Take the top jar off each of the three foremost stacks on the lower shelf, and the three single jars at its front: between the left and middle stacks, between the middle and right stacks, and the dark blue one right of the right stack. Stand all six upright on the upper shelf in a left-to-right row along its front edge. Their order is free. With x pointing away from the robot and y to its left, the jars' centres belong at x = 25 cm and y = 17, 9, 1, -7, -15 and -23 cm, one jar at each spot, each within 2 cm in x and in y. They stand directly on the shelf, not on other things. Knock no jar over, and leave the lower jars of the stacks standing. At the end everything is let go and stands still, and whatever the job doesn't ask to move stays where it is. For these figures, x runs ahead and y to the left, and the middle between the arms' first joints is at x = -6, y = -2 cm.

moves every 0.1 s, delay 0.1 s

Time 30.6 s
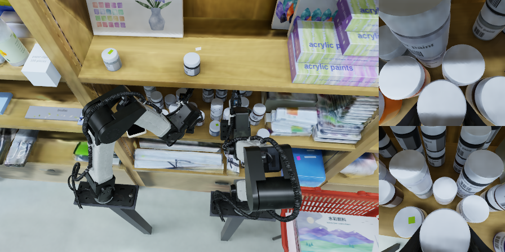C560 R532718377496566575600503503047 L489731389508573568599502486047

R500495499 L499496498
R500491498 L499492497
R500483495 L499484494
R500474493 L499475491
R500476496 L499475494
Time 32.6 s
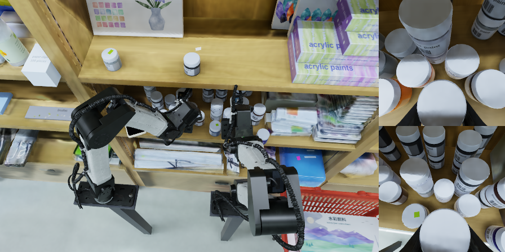C560 R532712375496567574600503503047 L487725386507574566599503486047

L502497503
L502498502
L501498501
L501498501
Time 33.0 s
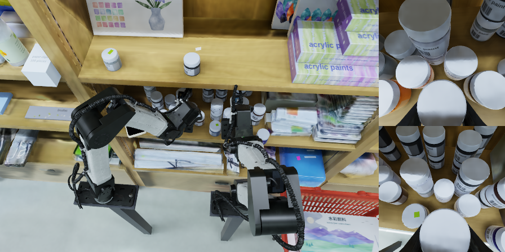C560 R532712375496567574600503503047 L488725386508574567599502486047

L501499501
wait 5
R498495491 L497493490
R496491482 L493487480
R494489473499499500490 L488481469
R495495466496500500490 L479484459498499504490
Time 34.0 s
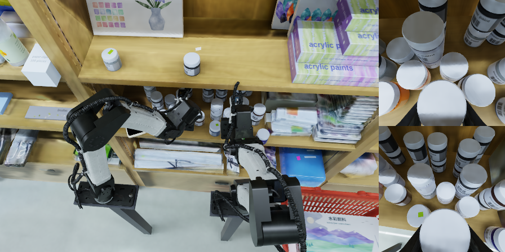C560 R531707374494563578600503505047 L490719385513571569599498485047

R497505461492501499490 L471492454496498507490
R501514468490503499490 L470504466495497509490
R502514469489503498490 L468506466495497510490
R503511469490504498490 L467504464495497511490
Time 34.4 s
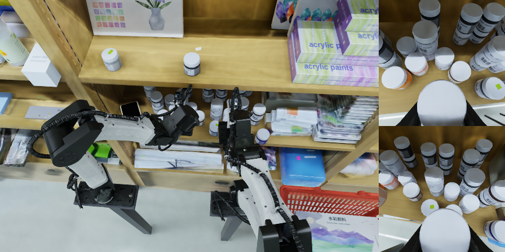C560 R528700368491559580600504509047 L490710376517569570598493482047

R501503466492503498490 L466498457496498511490
R503499475494504499490 L470501467497497510490
R503488474494504498490 L465495466497496511490
R501477471493504498490 L460490461496496512490
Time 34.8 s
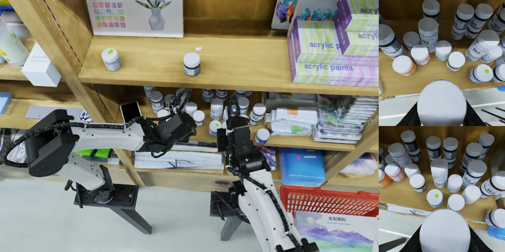C560 R526698360490561578599504510047 L487703365519570569598492482047

R498461473494503498490 L458473461497497512490
R501451478495505498490 L458459468498496511490
R505450486494506497490 L460449483499495511490
R506456490492506495490 L460447491499496513490
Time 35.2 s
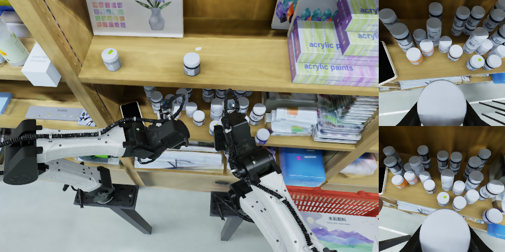C560 R521680354485559579599506514047 L482690355520571568598490481047

R506460493491506495490 L459448496499497515490
R504458494491505495490 L460449498499498516490
R504455495492504495490 L461449499498498516490
R503454495493504495490 L461449500498499516490
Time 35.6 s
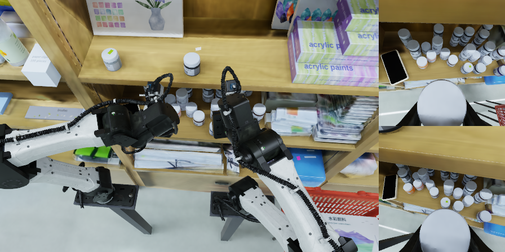C560 R520659353485560578599507514047 L477666353521570569598488482047

R503456495493503494490 L462449500498500517490
R503457495493503494490 L465453499497501518490
R504460503493504494490 L469457501496501519490
R504463511493504493490 L472461503495501519490
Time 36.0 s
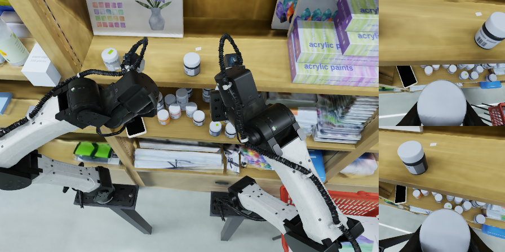C560 R517640353483560578599507515047 L471644354522567571598486483047

R505480523492503493490 L475476514494502519490
R505496531492502493490 L479490524493503518490
R504509529492499493490 L485504526492504518490
R499513530493496495490 L496513530492506516490
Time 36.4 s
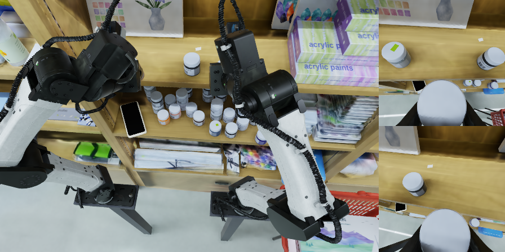C560 R518626360488560579599506510047 L463626360517566573599489487047

R497513534495495497490 L503518535492508513490
R497509533498496498490 L506520535493507510490
R495510536500496499490 L511522539495508506490
R494513536501496500490 L514525538496508504490
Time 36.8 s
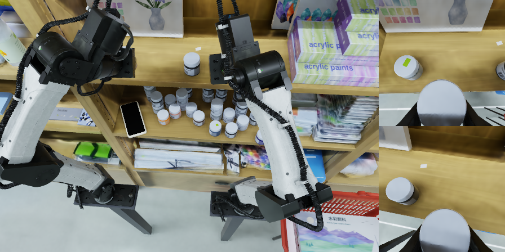C560 R519631371491567573599503510047 L457627371509571570599499488047

R495514531501496500490 L514526534496507503490
R495522525500497499490 L515531528496506503490
R495526520499497499490 L515532523496506502490
R496527517 L513533519496505502490
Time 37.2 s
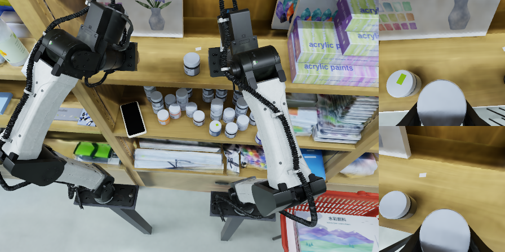C560 R518633378490566574599503511047 L458631379510571569599500485047

R498522515 L510527516497504501490
R498514511 L508517511498503500490
R499511508 L506514508
R499511506 L505515506
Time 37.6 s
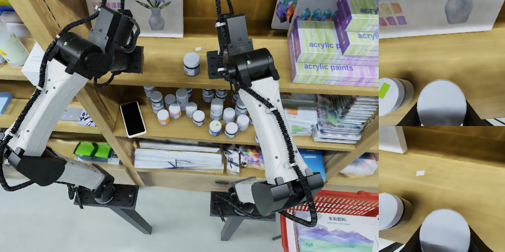C560 R518639381489567573599503512047 L459637382511573568599501483047

R500514505 L504519505
R500515504 L504520505
R500514503 L504519505
R500511503 L503517505
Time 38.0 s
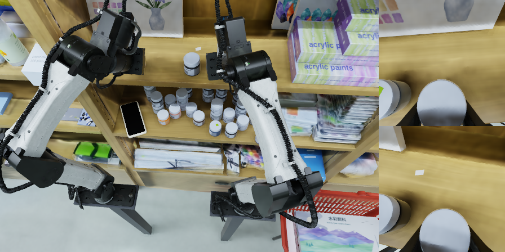C560 R518641381489567573599503512047 L460639383511573568599501483047

R500508503 L503514504
R500506503 L503511503
R501506502 L503510503
R501507501 L503510502
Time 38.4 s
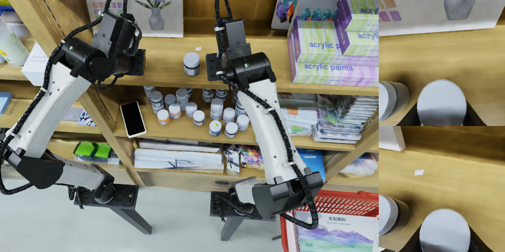C560 R517642382489567574599503512047 L460641383511572568599501483047

R501508501 L503511502
R500506501 L502510501
R500503501 L502507501
L501503501
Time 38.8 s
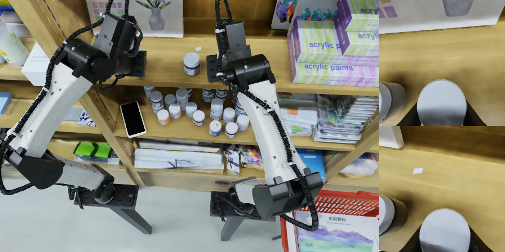C560 R518644382489567574599503513047 L460643383512573567598501482047

L501502501
hold
hold
hold
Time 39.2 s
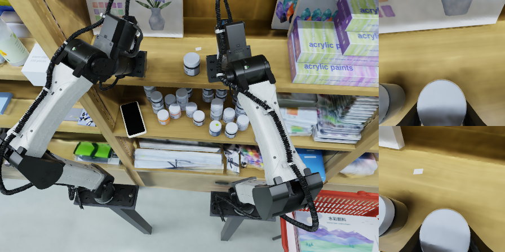C560 R518644382488566574599503513047 L460643383512574567598501481047

R500501499499500500524 L500501501500500501524
R500501499499500500524 L500501501500500501524
R500501499499500500521 L500501501500500501521
L499502500
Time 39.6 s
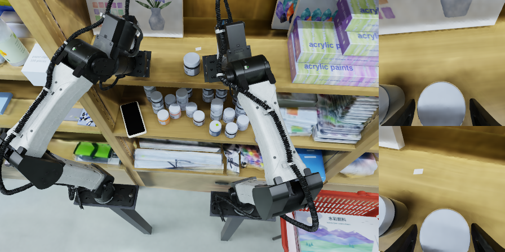C560 R518644382488566574599503513069 L461643384513573567598500481069

L499503499
L499503499
R502496490 L497498490
R503491481 L495492480
R505485468 L492486467
R506481458 L489479456
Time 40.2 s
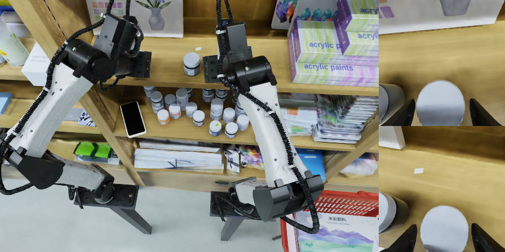C560 R518643380488566574599503513069 L461643382512574566598501480069

R505484466 L487478464
R504491463 L484484461501496499500
R506499460495502499500 L483493458499496500500
R507502455494502498500 L485497452498497501500
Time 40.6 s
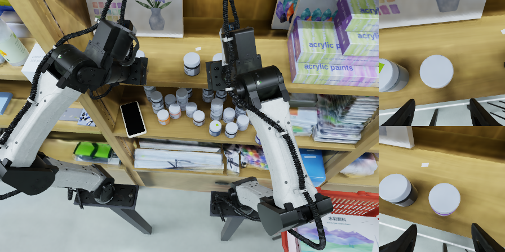C560 R519637370486564576599503516069 L461638372515572567598500478069

R513507453495504498500 L487509455498498502500
R518512452495506498500 L491521461499499502500
R520518455494508498500 L495530466498500503500
R522534466491509497500 L501534478499501503500
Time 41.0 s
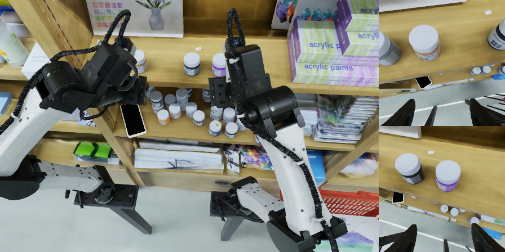C560 R520635356484563576598504518069 L462640358519573566596500473069

R524545479490511496500 L507534490500502502500
R525550486490511496500 L512535497501503500500
R525550492491511497500 L520532499503505498500
R523544495494510498500 L525529499503507496500
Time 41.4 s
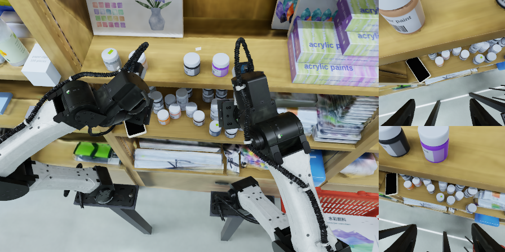C560 R527647348491568573599504509069 L464654353518576562595504468069

R518541499496507499500 L527528499503509495500
R513539502498504500500 L528528499503510495495
R512538503499503500500 L530528497503511495495
R512537503499503500500 L532529496502512495500
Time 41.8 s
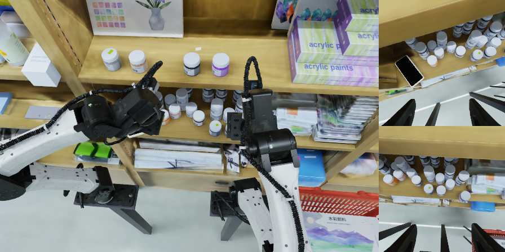C560 R535662346501572569600502496069 L470667353522576562592505461067

R512536504499502500500 L533529497502512495500
R513537505499503500500 L533529498501512495500
R513537506499502500500 L534530497501513495500
R513537508500502500500 L536532499501513496500
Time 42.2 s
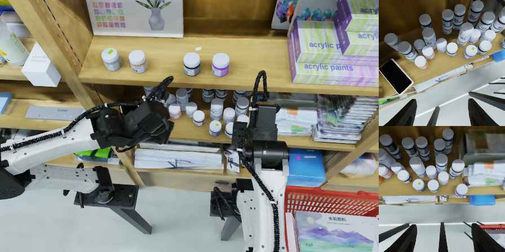C560 R541676346506575566599502488069 L476679353529575560588504452065

R514536511501502500500 L537533501500514496500
R514535513501502500500 L538532503500514496500
R514534516502502499500 L537530507500513496500
R515533519502502499500 L536529511501513495500
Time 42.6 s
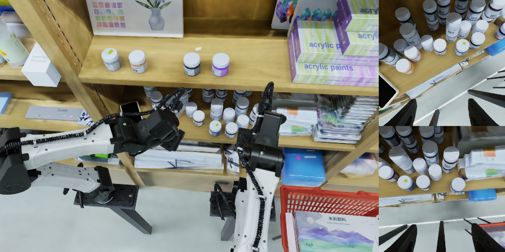C560 R546688347509577564598503482069 L484690353535575556582504443065

R516533521502503499500 L535528513501512495500
R517532522502503500500 L535528514501513495500
R516530523502503500500 L537526515501513495500
R516528524502503499500 L537526517501513495500
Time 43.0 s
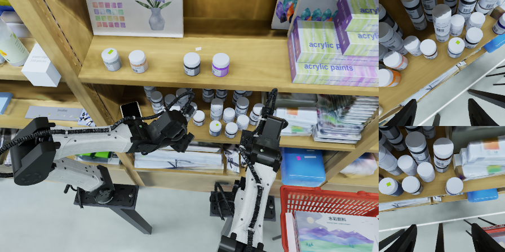C560 R551702351513577562597502476069 L492703357541576551575503434065

R515524524503503499500 L535524516501513495500
R514520521503503499500 L531521514501512495500
R513516517504503499500 L528515512501511495500
R511512515504503499500 L526510510501509495500
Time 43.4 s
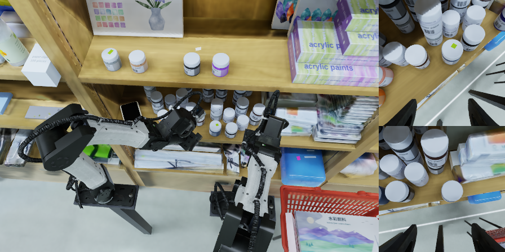C560 R555710356515577561596503474069 L499714362545576547569503428065

R508511512503503499500 L524507509501508495500
R505508508 L521500507501506495500
R505508506 L520497507501505495500
R505510504 L519496508501505495500
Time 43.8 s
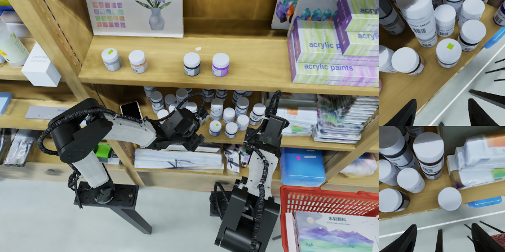C560 R557713360516576563596502473069 L502719364548576544565503424065

R505511504499503500500 L518499508501504495500
R504513503499503501500 L516501507500504496500
R504513502498503501500 L516501506500504497500
R504512502499503501500 L517500507500504497500
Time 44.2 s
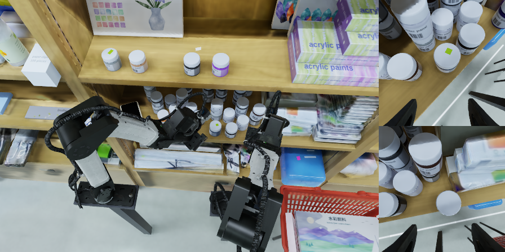C560 R559715361517576563596502472069 L504720365550575543563503422065

R504510501499503501500 L516499506500503496500
R503509500499503501500 L514497504500503496500
R502507498498503501500 L511496503500502497500
R501507497498503501500 L510496503500502497500
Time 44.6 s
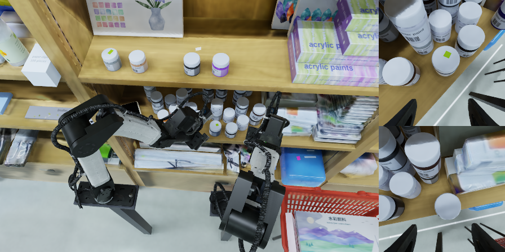C560 R559716363517575564596502472069 L506721366551575542562503421065

R501508496498503501500 L510497503499502497500
R501508496498503501500 L509497503499502497500
R500507497498502501500 L508497502
R500504498 L505498501
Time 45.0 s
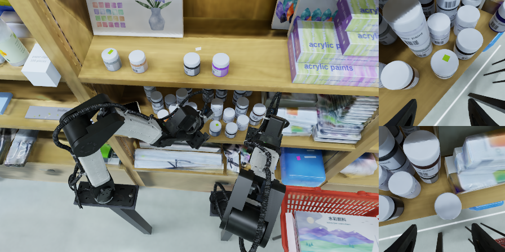C560 R559717362517575563596503471069 L507721367553574542561501421065

R501501499 L503499500
hold
hold
hold
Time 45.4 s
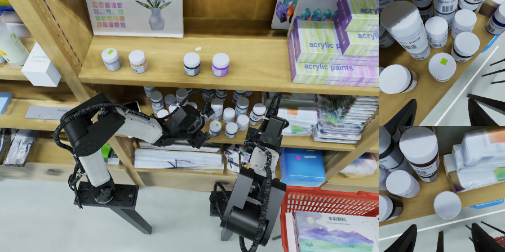C560 R560718362518576563595503470069 L508720367554574541560500420065

hold
hold
hold
R505499511504500498500 L506504504501500500500
R511498522509500496500 L513507509501500499500
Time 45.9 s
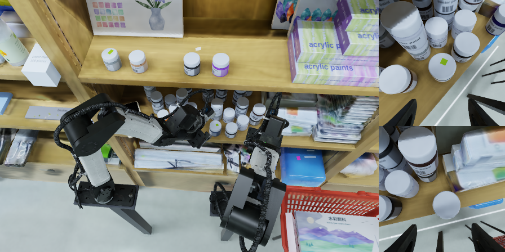C560 R560718362518576563595503469069 L508720367554574541560500420065

R513507524508500497500 L519514513
R513514523506500497500 L522517515
R509519518503500499500 L521518516501500499500
R507519516502499499500 L519516515
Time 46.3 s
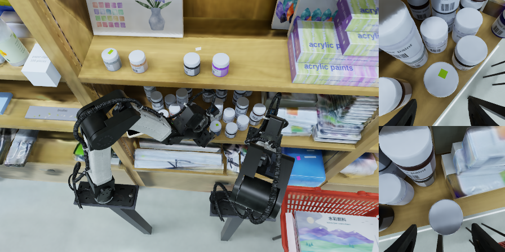C560 R562725366518576562595503469069 L514726371554574541560500420065

R506510513503499499500 L513509510
R504506510503499499500 L510506507501500499500
R503505508502499499500 L508505505
R502504505501499500491 L506504504500500500493
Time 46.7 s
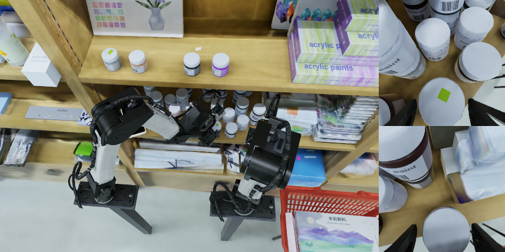C560 R563730368518577562595503469069 L518730375554574541560501420065

R501503503500499500491 L502503501500500500493
R501498504502499500495
R501498504
R501499503
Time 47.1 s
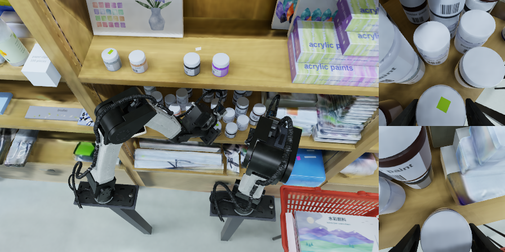C560 R563731369518577562595503469061 L519731375554573541560501420059

hold
R500500501500499500493
R500499501500499500493 L499502499
L499502499
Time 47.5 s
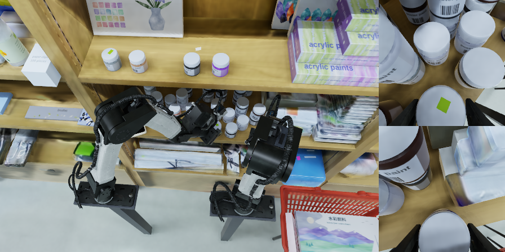C560 R563732369518576562595503468057 L519730375554573541560501420059

L499502499
L499502499
L499502499
R499499502500499500460 L499502499499500501460
R499499502500499500460 L499502499499500501460
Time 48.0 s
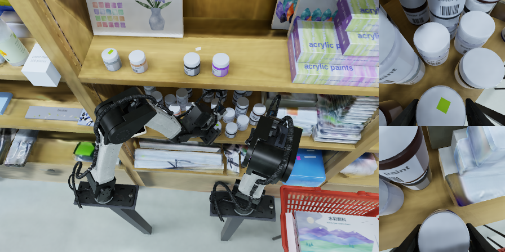C560 R564732369519576562595503468051 L519731375554573541560501420053

R500499501500499500460 L499502499500500501460
R500499501500500500460 L499502499500500501460
R499499501500500500460 L499502499500500501460
R499495500 L498497499
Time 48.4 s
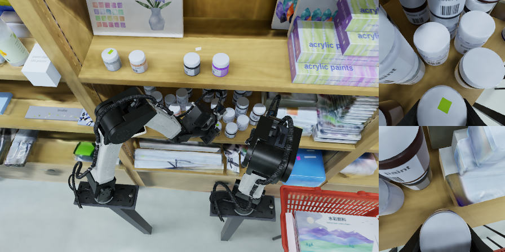C560 R564732369518576562595502469047 L519731375554573541560501420047

R499490499 L497493498
R498482496 L495484496
R498474495 L492476494
R499478498 L493476494
R500488499 L495477496
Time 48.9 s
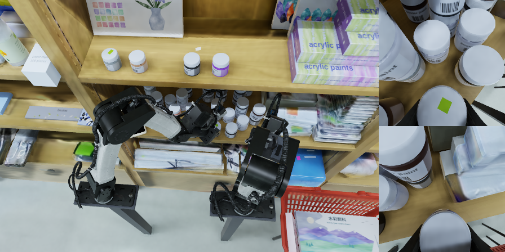C560 R563728367518576562595502469047 L519730375553574541560501420047

R499498498 L498481498
L499483499
R501497501 L499482499
R501496502 L501483500502500497490
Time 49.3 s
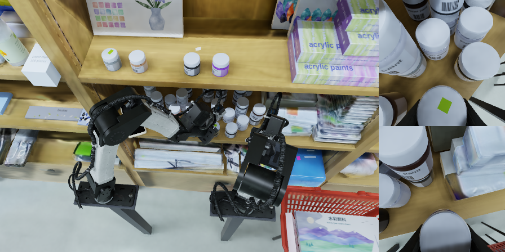C560 R563726366518577561595503469047 L517729374552576540560501420047

R502495503 L501487500
R502495504 L501495500
R501495503
R501496502
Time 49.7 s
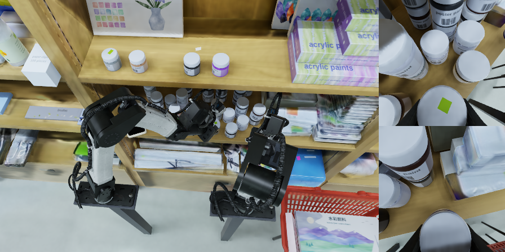C560 R563726367518577561595503469047 L517724374554574541560501420047

R500498501
hold
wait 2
R497492492500499500490 L496493492500498500490
R494483484 L492486484500496500490
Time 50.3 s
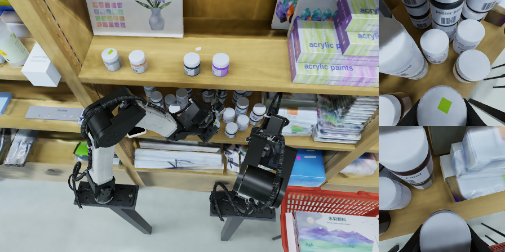C560 R563725367518576562595502469047 L517725374554574541560501420047

R491478479500498500490 L488476475500494500490
R488482474497497501490 L487468472500492499490
R486492470493496503490 L484468472500490499490
R484490465492496504490 L477466468499487501490
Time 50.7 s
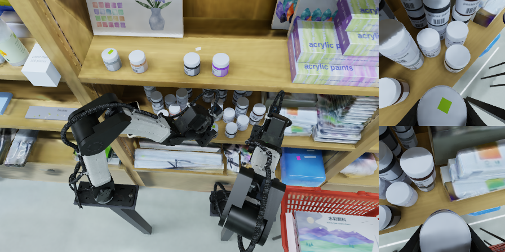C560 R562714364520572567595502470047 L515717366554573542562500421047

R483483463493496503490 L471466463499485503490
R481472463494495503490 L467459465498483504490
R478468462493494503490 L464454471499481504490
R476462465492493504490 L462451485499480505490
